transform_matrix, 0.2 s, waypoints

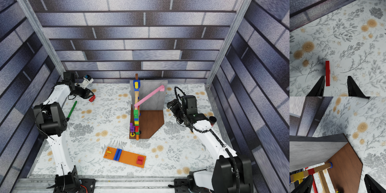R 368 -219 169, 70 27 -66, -42 -60 -68, 87. L 548 326 107, 50 -37 -78, -56 -83 3, 38. Camera -122 -53 875, 64 0 -77, 0 -100 0
right matrix: 0.579 -0.420 0.699 0.368 -0.756 -0.598 0.266 -0.219 0.306 -0.683 -0.664 0.169; gripper: 0.087
left matrix: 0.656 -0.563 0.503 0.548 -0.426 -0.826 -0.369 0.326 0.623 0.028 -0.782 0.107; gripper: 0.038

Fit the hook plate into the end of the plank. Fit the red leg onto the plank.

right matrix: 0.777 -0.284 0.562 0.400 -0.483 -0.841 0.243 -0.250 0.404 -0.460 -0.791 0.154
left matrix: 0.746 -0.502 0.437 0.553 -0.441 -0.865 -0.241 0.347 0.499 -0.013 -0.866 0.079; gripper: 0.040
